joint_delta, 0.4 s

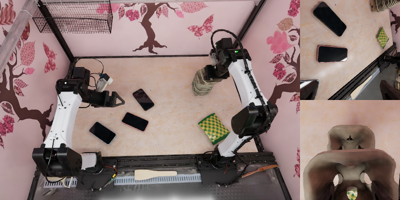R joints 2 100 103 -74 2 1, 386 -296 227, 32 -2 -95, 2 -100 3, 54. L joints 0 76 76 -76 40 9, 247 192 237, 16 -64 -75, -31 -75 58, 92. Camera -126 47 917, 49 -2 -87, -4 -100 0

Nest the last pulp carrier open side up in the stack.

R499581538543497502510 L500500500500500500501
